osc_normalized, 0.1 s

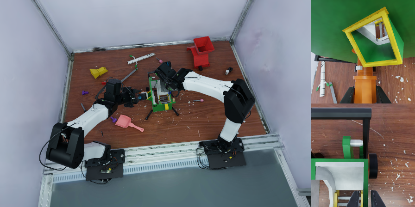R 325 -56 122, 50 2 -87, 4 -100 0, 13. L 285 104 124, 47 -68 -56, -79 -4 -61, 24. Camera -199 45 936, 46 -2 -89, -9 -100 -2

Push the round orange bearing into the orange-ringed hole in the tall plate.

[0.000, 0.000, 0.000, 0.000, 0.000, 0.000, 1.00, 0.000, -0.003, -0.001, 0.000, 0.000, 0.000, 1.00]
